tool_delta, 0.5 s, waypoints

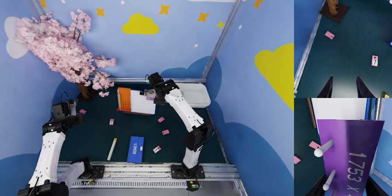R 86 625 518, 5 86 51, 15 -51 84, 59. L -415 683 399, -12 75 65, 98 0 19, 38. Camera 894, 1 78 63, 100 -1 0

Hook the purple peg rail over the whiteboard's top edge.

R610535547470499495460 L500500500500500500501
